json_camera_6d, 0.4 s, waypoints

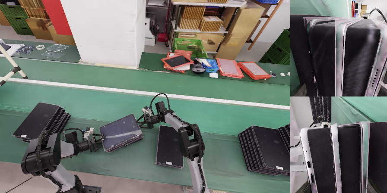R -40 185 893, -95 30 7, 23 56 79, 75. L -265 278 850, 87 -16 46, 24 -68 -70, 92. Camera 890, 3 -66 -75
{"right": {"position": [-0.040, 0.185, 0.893], "rotation": [-0.197, -0.773, 0.603, 0.234, 0.560, 0.795], "gripper": 0.075}, "left": {"position": [-0.265, 0.278, 0.850], "rotation": [-0.425, -0.718, 0.551, 0.240, -0.677, -0.696], "gripper": 0.092}}

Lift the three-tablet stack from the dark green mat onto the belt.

{"right": {"position": [-0.039, 0.200, 0.906], "rotation": [-0.191, -0.746, 0.637, 0.274, 0.583, 0.765], "gripper": 0.073}, "left": {"position": [-0.265, 0.278, 0.850], "rotation": [-0.425, -0.718, 0.552, 0.239, -0.676, -0.697], "gripper": 0.093}}
